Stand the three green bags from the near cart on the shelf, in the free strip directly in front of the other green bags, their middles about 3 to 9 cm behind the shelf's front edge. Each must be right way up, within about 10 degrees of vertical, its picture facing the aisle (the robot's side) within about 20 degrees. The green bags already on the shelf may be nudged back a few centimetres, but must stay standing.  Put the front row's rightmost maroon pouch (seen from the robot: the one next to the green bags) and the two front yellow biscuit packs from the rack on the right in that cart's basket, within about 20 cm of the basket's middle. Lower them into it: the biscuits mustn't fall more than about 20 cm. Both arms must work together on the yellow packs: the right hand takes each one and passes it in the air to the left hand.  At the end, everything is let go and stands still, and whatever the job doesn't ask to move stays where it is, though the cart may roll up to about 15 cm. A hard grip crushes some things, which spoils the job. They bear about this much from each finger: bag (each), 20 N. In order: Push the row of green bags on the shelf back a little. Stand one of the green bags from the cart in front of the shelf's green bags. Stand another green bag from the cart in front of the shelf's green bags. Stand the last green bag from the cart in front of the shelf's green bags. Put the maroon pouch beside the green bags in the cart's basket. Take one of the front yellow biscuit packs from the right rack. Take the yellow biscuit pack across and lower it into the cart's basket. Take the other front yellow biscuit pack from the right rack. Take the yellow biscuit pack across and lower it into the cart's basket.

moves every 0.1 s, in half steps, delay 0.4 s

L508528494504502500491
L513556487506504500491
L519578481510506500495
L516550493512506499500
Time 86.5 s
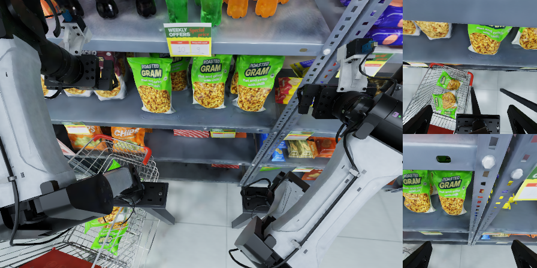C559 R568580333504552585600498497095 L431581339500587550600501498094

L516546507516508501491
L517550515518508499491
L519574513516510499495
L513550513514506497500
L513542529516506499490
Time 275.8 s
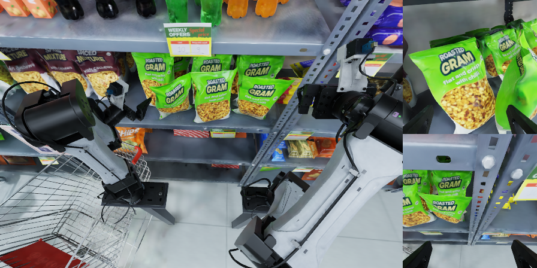C559 R568580333504552585600497497095 L442621371556501583581521445092

L437472523507438482500
L435472523507438484500
L433478523507438484500
L445478516507452488500
L449478516508456490500
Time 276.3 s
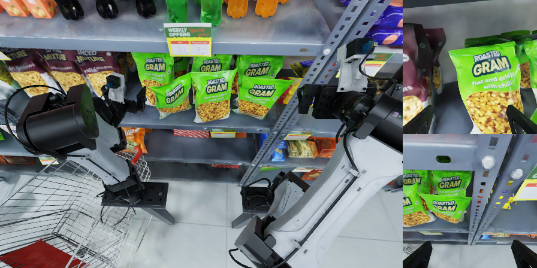C559 R568580333504552585600497497095 L435618378526499597596514475092

L455484516506460490500
L463488518506464490500
L469490513504470490500
L470490511504470492500
L474488511506472492500
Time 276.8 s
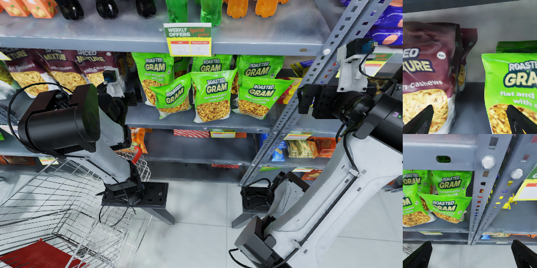C559 R568580333504552585600497497095 L426615382492496600599508508092

L479488513506472492500
L476488511504472490500
L478486507506476492500
L484488503506482494500
L488490499506488494500
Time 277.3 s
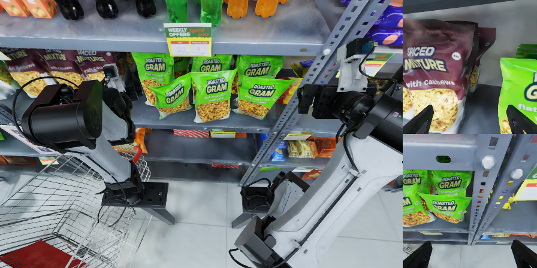C559 R568580333504552585600497497095 L422615386477497597597505523092

L494490498504494496500
L496488500506498496500
L500486500506500496500
L500484500506500498500
L500486500
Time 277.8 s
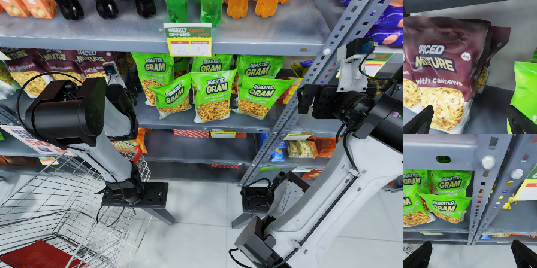C559 R568580333504552585600497497095 L420615387464498593593503536092

L502488500
L502488500
L502490500
L502492500
hold
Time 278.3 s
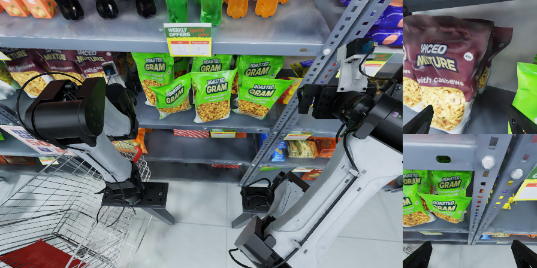C559 R568580333504552585600497497095 L419615387463498593593502537092

hold
hold
hold
L495494526500498500500
L488490553500496500500
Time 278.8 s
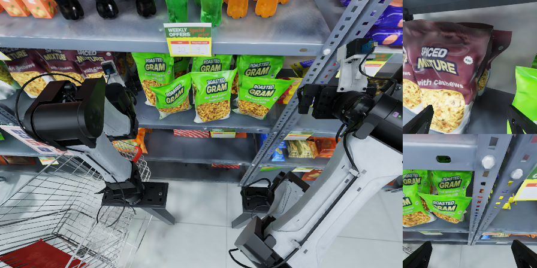C559 R568580333504552585600497497095 L419614387464496593593501537092

L479492569498490500500
L471514567492486498500
L462532554488476499500
L454538546488470499500
L449536532488462499500
L445534522490456498500
L446530504492454502500
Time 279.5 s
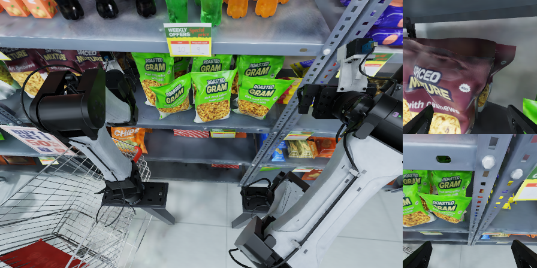C559 R568580333504552585600497497095 L417607397461491591592499540092

L446532490494452504500
L457532468494458506500
L468524453496466506500
L478516445498472506500
L483520437496474504500
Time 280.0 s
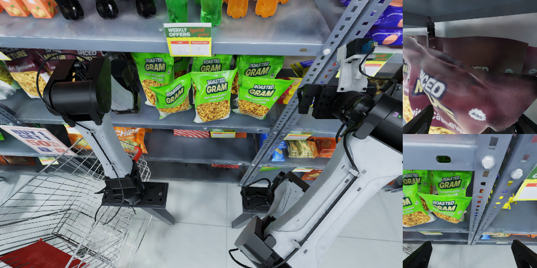C559 R568580333504552585600497497095 L408609405440492580580498560092

L479522431494474502500
L477524427494474502500
L479520443492478502500
L480516447492480502500
L482514451492482500500
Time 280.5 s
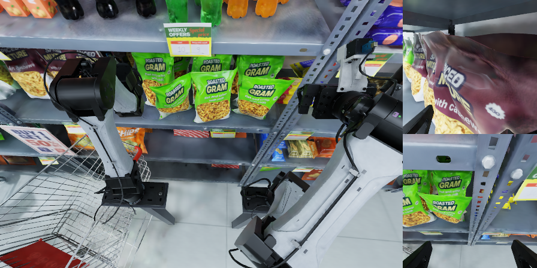C559 R568580333504552585600497497095 L405610399429489569570498571092

L482516449492484500500
L484514461492486500500
L484516465490488500500
L487516469490490500500
L486518465490490500500
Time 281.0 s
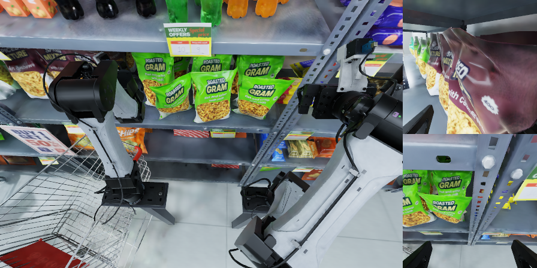C559 R568580333504552585600497497095 L403611390423489562563498578092

L488518466490492500500
L488518466490492500500
L489518470490492500500
L489518476490492500500
L489518480490494500500
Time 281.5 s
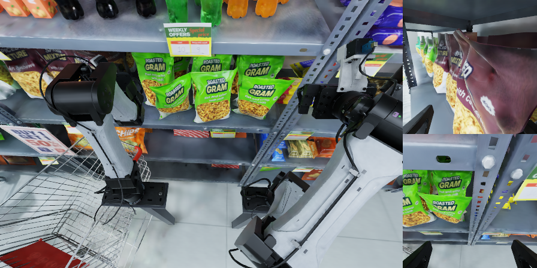C559 R568580333504552585600497497095 L402611387420490559560498580092

L491516482490494500500
L491516482490494500500
L491518484490494500500
L491518484490494500500
L491518486490496500500
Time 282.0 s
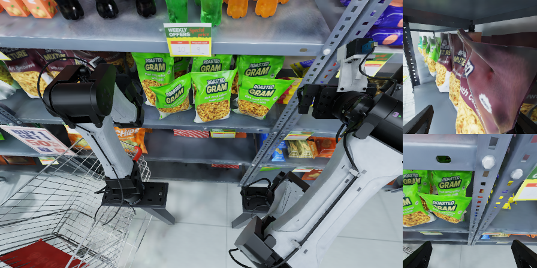C559 R568580333504552585600497497095 L402611384419490558559498581092

L492516490492496502500
L494512494494496502500
L494508496
L496508498
L496508500
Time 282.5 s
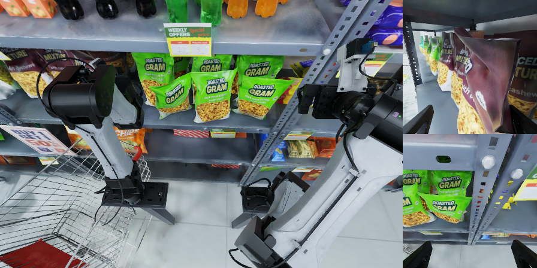C559 R568580333504552585600497497095 L402612383419491558558498581092

L498506500
L498506502
hold
hold
hold
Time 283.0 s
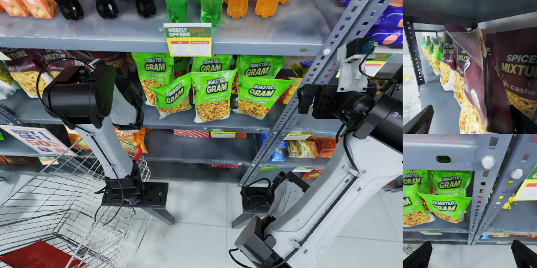C559 R568580333504552585600497497095 L401613382418491557557501582092

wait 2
L504498510
L507496518
L507494522
L505494524
L505494524
L507494524
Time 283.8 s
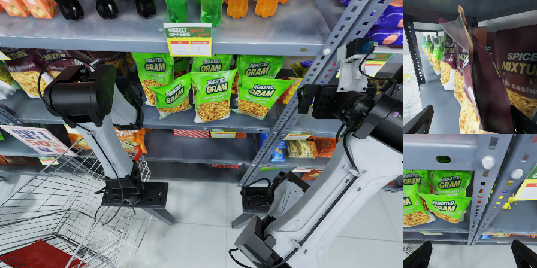C559 R568580333504552585600497497095 L401613382418491556557501582092

L505496526502504502493
L503498528502504502493
L503498524
L503498518500506502486
L505498514500506500493
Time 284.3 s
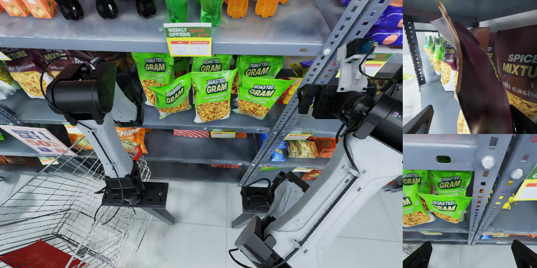C559 R568580333504552585600497497095 L400613384417491554555501584091

L503498512500504500486
L504496510502504500486
L505494512502506500486
L504496510502504500486
L504496508502504500486
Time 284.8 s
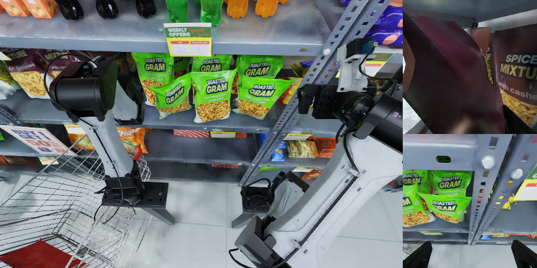C559 R568580333504552585600497497095 L400613386417490555555502584075

L502498504502502500486
L502498502502500500486
L500496500502500500486
L500498500500500500486
L500500498498500500486
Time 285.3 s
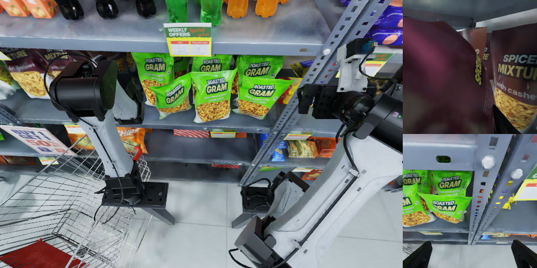C559 R568580333504552585600497497095 L400613387418490556556502583051

L500500498498500502486
L500500498498500502493
L500500498498500502493
L500500498498500502493
hold
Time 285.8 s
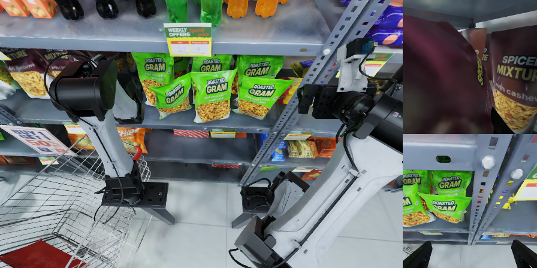C559 R568580333504552585600497497095 L400613388418490556557500582042

hold
hold
hold
hold
hold
hold
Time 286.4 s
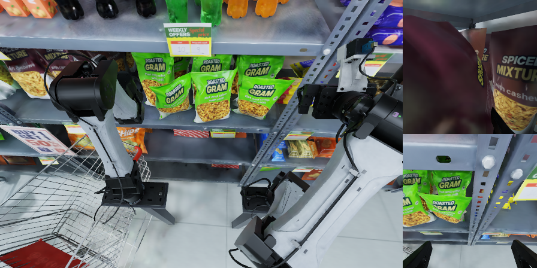C559 R568580333504552585600497497095 L400613388418490556557501582042

hold
L500498498
L500496498
L500488496
L498478492
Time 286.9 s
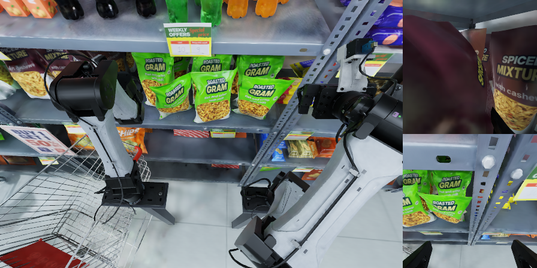C559 R568580333504552585600497497095 L400613388418490556557501582042

L497466488502500502490
L495456486
L498458490
L500460494508500502490
L502464498512500499490
L504464500514502499490
L504464500514502499490
L504464500514502499490
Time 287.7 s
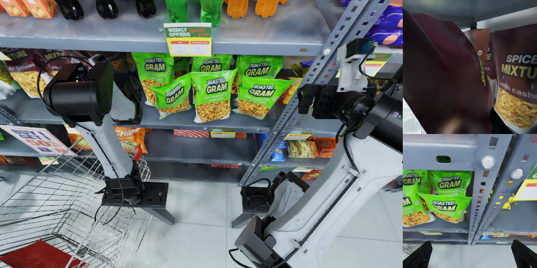C559 R568580333504552585600497497095 L399612385417492556555506583040

L504464500514502499490
L504466500516502499490
L504470502516502499490
L502478504512502499484
L502484504510502500484
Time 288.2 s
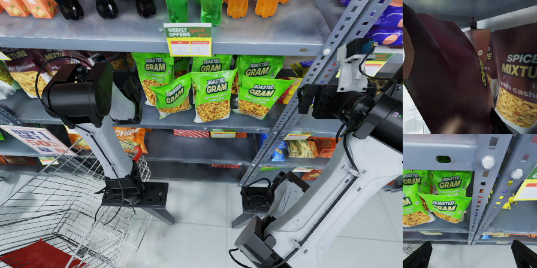C559 R568580333504552585600497497095 L399611385417492556555507583039

L502486504510502500484
L502486504508502500492
L502488504508502500492
L500490504504500500492
L500492504
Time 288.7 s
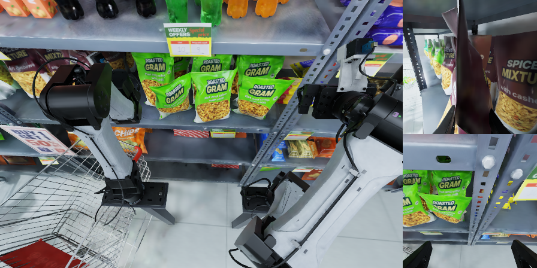C559 R568580333504552585600497497095 L399609385417491555555505583036

L500496504
hold
hold
hold
L500498496500500502490
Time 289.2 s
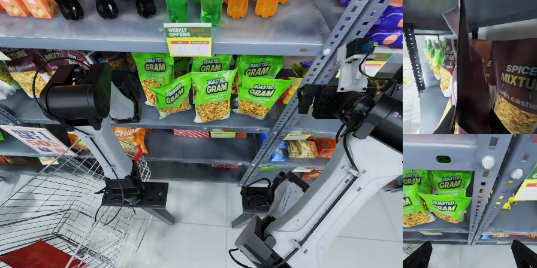C559 R568580333504552585600497497095 L399607385417489555555501583036

L498492492502500504490
L497488488502500506490
L497486486502502508490
L499492488498502506490
L499496488
L500498490
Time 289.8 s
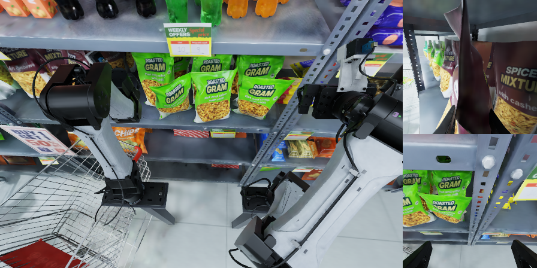C559 R568580333504552585600497497095 L399606385417488555555500583036

L502504492
L500508492
L502508494
L500506494
hold
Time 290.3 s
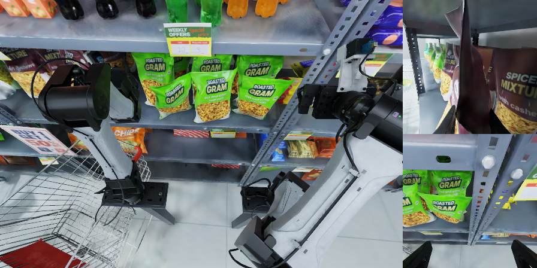C559 R568580333504552585600497497095 L399604384417485554555499584036

L500496498
L500494500
L500494498
L500494498
L500494498
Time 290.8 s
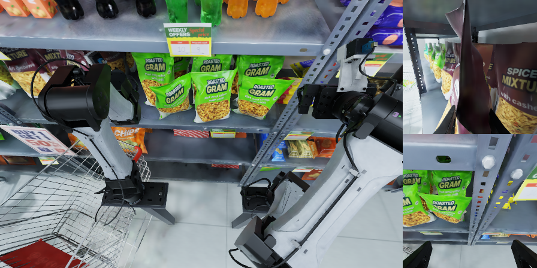C559 R568580333504552585600497497095 L399606384418486555556502583036

L500496498
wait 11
R512510507502504508500 L497496484
R525522517505508518500 L495496468
R535532522507510526495 L492492450
R537536528509508530495 L489486442506500500490
R537530528511506532494 L489482438508502500490
R535528526513504529500 L491486436508502500490
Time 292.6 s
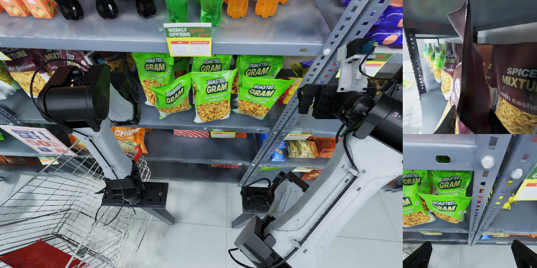C559 R569581333504552585600498496095 L399606383418487556556503583035

R537526522515504529500 L489490434506504498490
R535528520515504529500 L489492434504504496490
R535526518517504529495 L483498437502508492490
R535526516517504529495 L479514443493510488490
R537526514517504529494 L472544451477516481490
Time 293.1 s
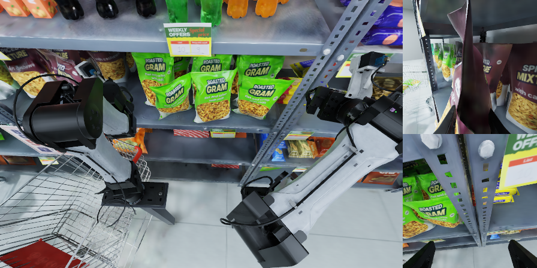C559 R577589336503551586598516487087 L396605369417487554554504584035

R537524514517504529500 L468572457465520474490
R523514511515502521500 L477586485461518472490
R520512509515502521500 L469604481458516462490
R524516509515502521500 L459618474456514456490
R518512507513500517500 L463614478458510458490
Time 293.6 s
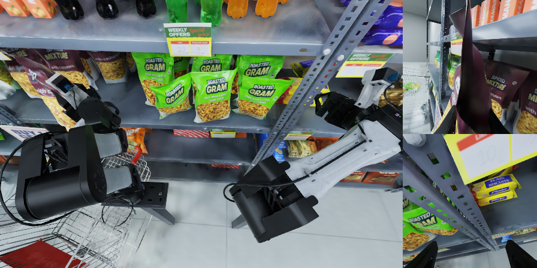C559 R585596338501546589593533482081 L392595352417477551554491584035

R520516509513500519494 L461616468464510456490
R522518509513502523494 L452630462464510450490
R520518507513502521500 L454622462468506451490
R522518507513502521500 L454632458470506447490
R524518509513502521500 L452636454474506445490
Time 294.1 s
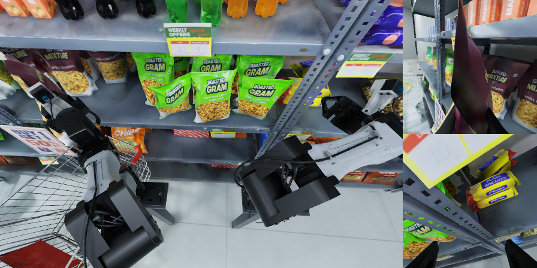C559 R592601339499541591586547480080 L387595344424483562564495577033

R520516509511502520500 L467616467478512453490
R520518509511502522495 L481604481484524459490
R525518511511502524495 L489592486488532462490
R520518509511502522500 L491568488493528472490
R523522511509502524500 L489564486493528478490
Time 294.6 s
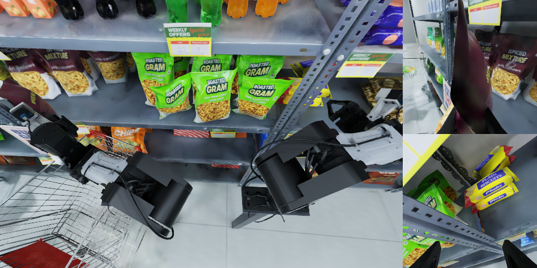C559 R598607340496537593578560480074 L376609332423504563563494577030

R525520513511500524500 L490556490495532484490
R523516513509500522500 L488544495497530486490
R523518513509500524494 L492554490497530488490
R525516515509502522494 L498560494497534488490
R523516515509500522500 L502566496499534486490
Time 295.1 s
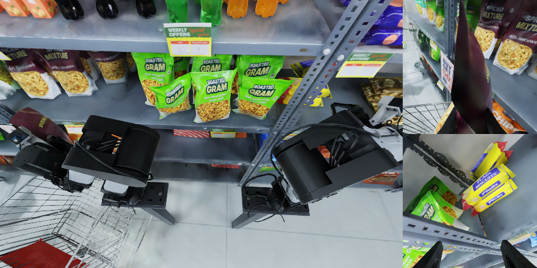C559 R603612342494533594568570480070 L372627325432524570568486572030

R525520517509500522500 L512580495499534484490
R525518519509500524500 L522586499501536484490
R525514519509500522500 L526584501503534484490
R527514521509500522494 L534590502505536482490
R531512525509500522494 L542592506507538482490
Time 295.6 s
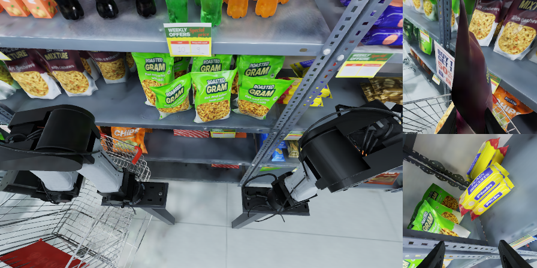C559 R609618345492530595558579480064 L368638320442529576576486563030

R529510527509498520500 L546588508509536478490
R531510531509498520500 L555596512511534473490
R535506532509498520500 L565600515515534469490
R533506531509498518500 L567592517519532467490
R538510534509498520495 L571590517520530465490
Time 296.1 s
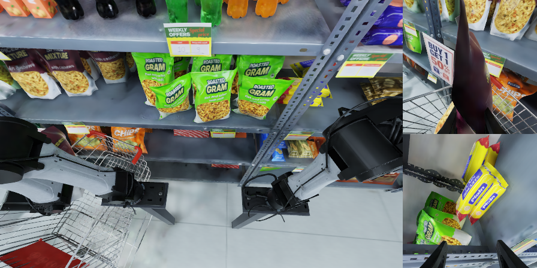C559 R614624347491527596544588480059 L366652317453531583586493551030

R540516538509498524495 L573586521524528465490
R531510531509498518500 L573560525526522463490
R531512533509498520500 L575560527530520463490
R536512534509498522500 L577560531534520460490
R529508531507496516500 L569548529534516460490
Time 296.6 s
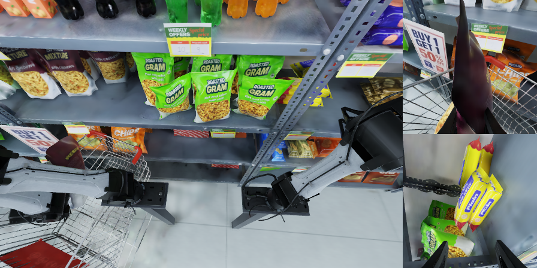C559 R621629352489523597531593481055 L365670315465535587593499537030

R531516531507498520494 L571552529534514458490
R529516531507498522494 L575544531536512458490
R525514527507498518500 L571536529536510456490
R525520527507498520500 L573524529536508454490
R527514525507498520500 L573508529536506452490
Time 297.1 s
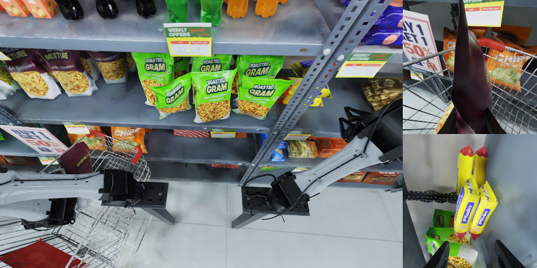C559 R628635357487520597517597483053 L366685316474534590596503527030

R527514525507498518500 L571502529536504452490
R515508517505496512500 L571504527536502450490
R503500512504496506500 L573502527538502448490
R498494508504496502500 L573502525538500446490
R498498506 L573492525536500446490
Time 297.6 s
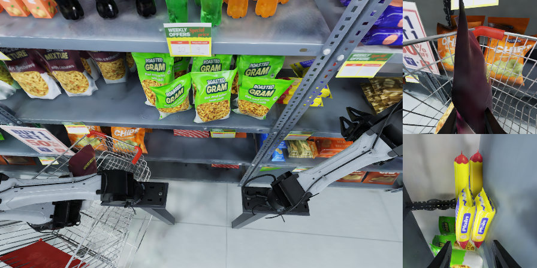C559 R634640362487516598504599485049 L365695316478532592598507521030

R496500506 L573488525536500446490
R496502506 L571488527536498446490
R496502506 L569492525536498446490
R498502504 L571492525536498446490
L569490525536498446490
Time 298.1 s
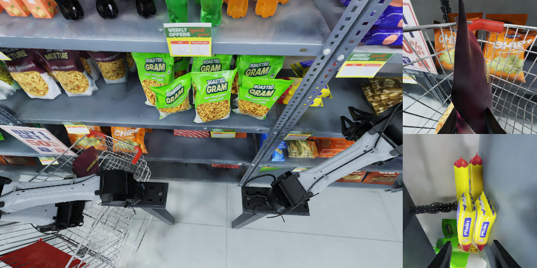C559 R636640363486514598500599486049 L366700317480530593598508519030

L569484525536498446490
L569478525536498446490
L569474525536498446490
L569474525536498446490
L571474525534496444490
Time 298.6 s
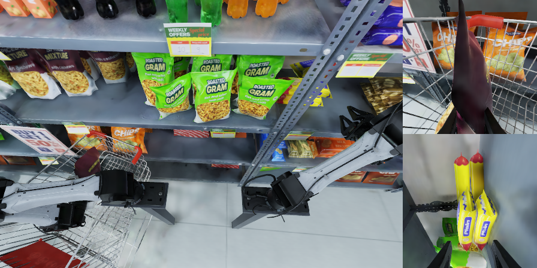C559 R635640363485513598500599487049 L366704317480529594598508518030

L571474525534496444490
L567474523532496445490
L557474519528496449490
L545474514524498453490
L537476510518498459490
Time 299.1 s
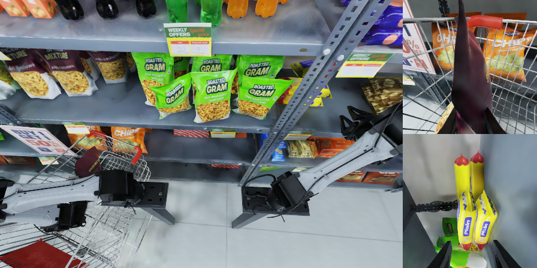C559 R635640363485513598500599487049 L366704317481528594598508518030

L532482509514498463490
L530488509511500469490
L524494505507500474490
L522496505505500474490
L522498503503500478490
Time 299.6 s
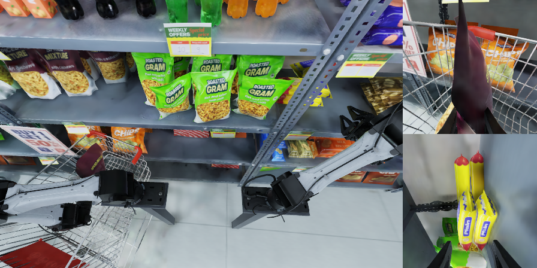C559 R635640363485513598500599487049 L371702319482520596598496519030

L518500503501500482490
L512500501501500486490
L508500502500500490490
L506502502500500492490
L504502500
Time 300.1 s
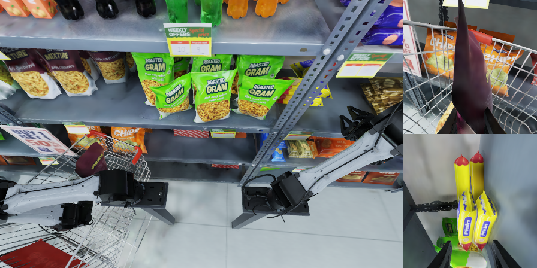C559 R635640363485513598500599487049 L373700319483518597598489519029

hold
hold
hold
hold
hold
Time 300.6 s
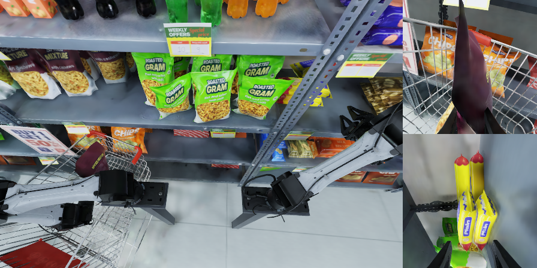C559 R635640363485513598500599487049 L374700320484518597597483519029

L500508500
L500514500
L500518500
L500520500
L498522500
L498522498
L500526500
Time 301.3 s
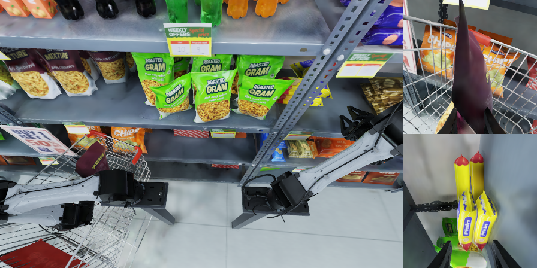C559 R635640363485513598500599487048 L374700320484518597597482519029

L502532498494502502490
L500500500500500500490
L500500500500500500490
hold
hold
